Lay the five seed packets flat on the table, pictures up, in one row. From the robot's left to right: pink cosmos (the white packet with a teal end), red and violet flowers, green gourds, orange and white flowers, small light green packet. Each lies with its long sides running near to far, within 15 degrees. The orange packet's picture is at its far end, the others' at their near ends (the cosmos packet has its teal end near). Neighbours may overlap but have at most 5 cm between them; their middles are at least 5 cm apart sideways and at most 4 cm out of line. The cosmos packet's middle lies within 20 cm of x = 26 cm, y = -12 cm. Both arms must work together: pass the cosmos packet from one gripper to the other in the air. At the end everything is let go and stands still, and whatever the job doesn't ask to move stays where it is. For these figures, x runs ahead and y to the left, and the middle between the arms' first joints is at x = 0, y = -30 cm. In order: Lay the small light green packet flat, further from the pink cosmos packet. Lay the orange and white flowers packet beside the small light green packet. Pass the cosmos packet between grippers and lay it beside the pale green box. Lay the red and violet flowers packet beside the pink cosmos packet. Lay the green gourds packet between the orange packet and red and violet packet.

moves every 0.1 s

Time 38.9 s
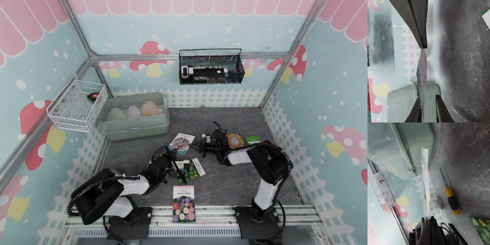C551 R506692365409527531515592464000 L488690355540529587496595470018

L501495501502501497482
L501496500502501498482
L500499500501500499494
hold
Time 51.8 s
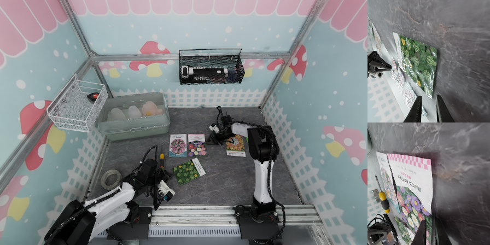C551 R535717384428569500569572501011 L482709326565567536441574467019

R500499496497499502500
R499499496497499502500
R499499498498499502500
hold
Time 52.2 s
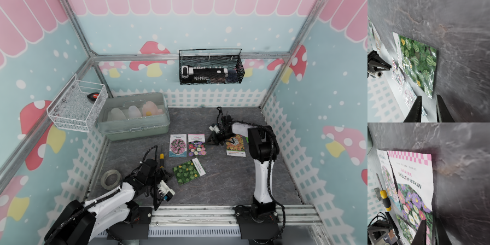C551 R535716383427568499568573500011 L482709326565567536441574467019

hold
hold
hold
hold
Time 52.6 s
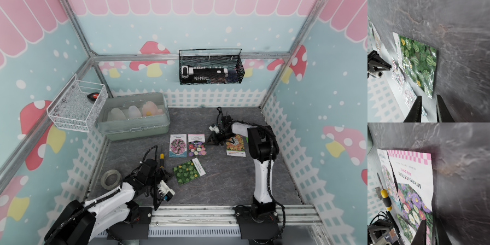C551 R535716382426568498568574500011 L482709326565567536441574467019

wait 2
R505496495497500498500 L505502505502498499500
R511492490495500496500 L510503510504497497500
R525478491496503491500 L510510508502497499500
R538464493499505487500 L507513506501497500500
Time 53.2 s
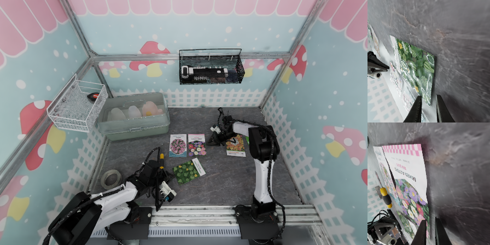C551 R538715380428570494570571494011 L484713325565568534441573467020

R554445496506510481500 L504512506501497500500
R565430498511513476500 L503508507502497499500
R568431496513515474500 L502506508502496499500
R569442490510517473500 L502506507501497499500
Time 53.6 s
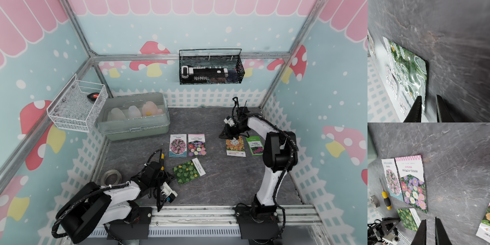C551 R557694382443581513581558493011 L485716326565568535441574467019

R557460487506516477500 L504507507
R547471487504514481500 L505508506
R534482489503511485500 L507507506499497502500
R527488490502509488500 L507507506498497502500
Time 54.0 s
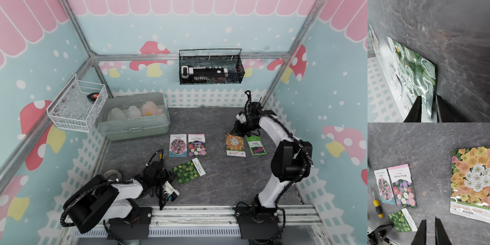C551 R569685380458588524588546486011 L489716328567565536443576470019

R518493492501507491500 L505509506497496503500
R512496493500505493500 L503512506497496503500
R508497494500504495500 L499515503496496504490
R506496495501503496500 L495518500496497505490
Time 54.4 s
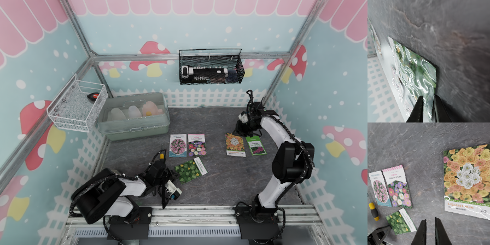C551 R572685380462589524589542484011 L491717329568564537444577470012

R506496495501503497500 L492518498495497505485
R505495496501503497500 L492518497496497505490
R504495497501503497500 L490519494494497506500
R503496498501502498500 L487523490492497508500
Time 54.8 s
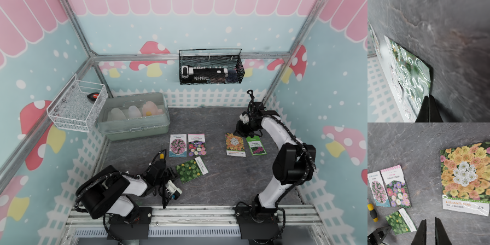C551 R573684378465590525590540482011 L492718330568563537444577470001

R502499499 L482522486489497511500
L479522482486497513499
L481509484488497512499
L484497487489497510499
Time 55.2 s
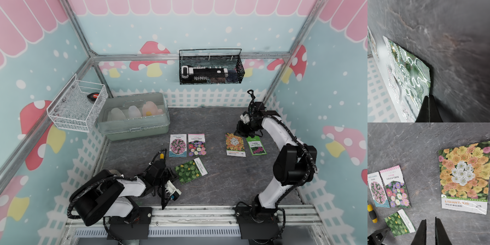C551 R573683378466590525590539481011 L490717328566567535441574467001

L490483495494497507499
L498470504499497502499
L501470507
L500477506500498501499
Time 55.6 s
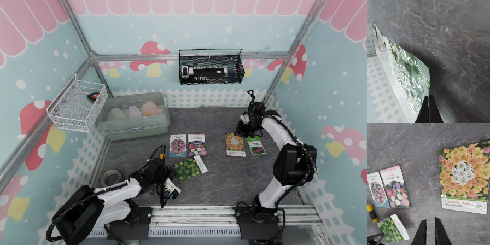C551 R573683378466590525590539481011 L490708328566566536442575468001

L498490503499498502499
L497497502498498503500
L499498503499498502500
L500496505
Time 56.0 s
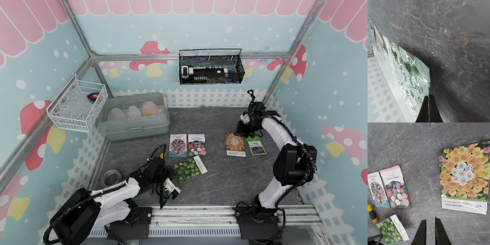C551 R573683378466590525590539481011 L489708327565568534441573466001

L501494506
L501494507
L501494506
L501496504
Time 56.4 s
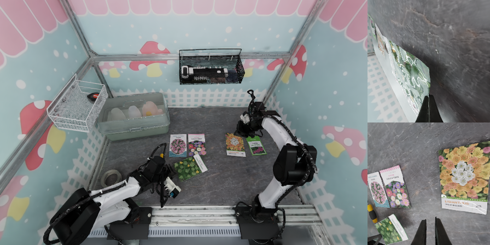C551 R573683378466590525590539481011 L489706329564568536441573466001

hold
hold
hold
hold
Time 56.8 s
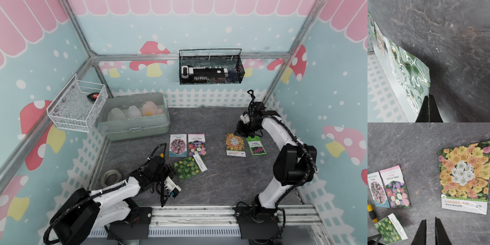C551 R573683378466590525590539481011 L489706329563568536441573465001

hold
L495495510499488501500
L490490520499477502500
L500482524500465500500
L509477525501458497500
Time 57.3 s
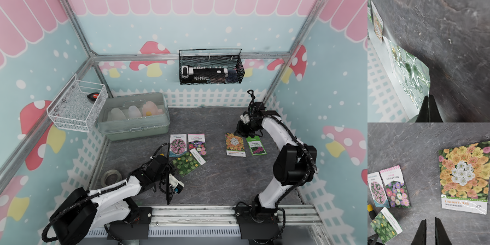C551 R573683378466590525590540481011 L491702333555569547448572455001

L530486520501456498500
L542497520499454501500
L552506526500455503500
L552507534502455503500
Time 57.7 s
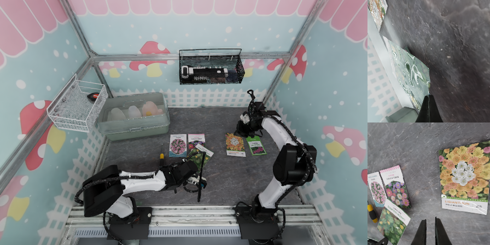C551 R573684378465590525590540481011 L512702336534572560463569438001

L552508540504458503500
L550512540504461504500
L547516537504467504500
L544520533503471504500
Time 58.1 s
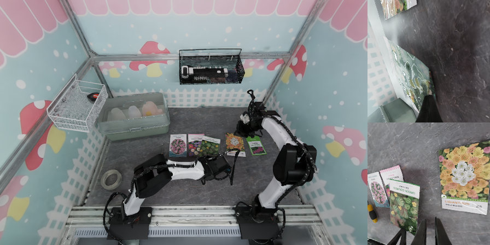C551 R573684378465590525590540481011 L536704350511571570487571431001

L537523529503476504500
L533525526503480503500
L521528518502485504500
L514531513502489504500
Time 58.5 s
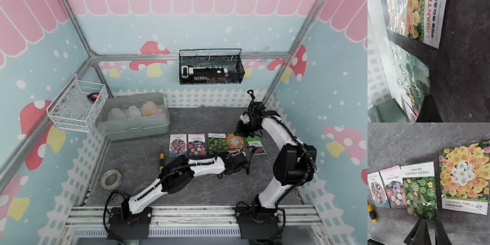C551 R573684378465590525590540481011 L553710359501569573503572431001

L502530507501493506500
L495527503501495506500
L490519501501497506500
L491512501502498505500
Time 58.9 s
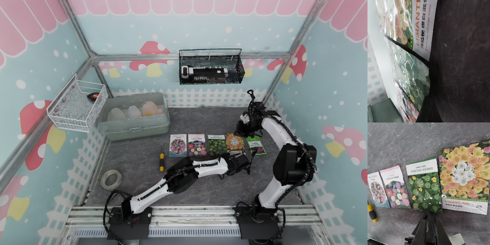C551 R573684378465590525590540481011 L554716360498569572505572431001

L493508502501498504514
L493506502501499505509
L493506500501499505508
L493506498501499505500
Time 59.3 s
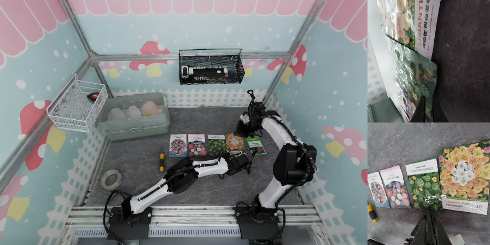C551 R573684378465590525590540481011 L554715360497569572505572431010

L493507498501499505500
L493507499502499504500
L494507500502499504500
L494507500502499504500
L494507501502499504500
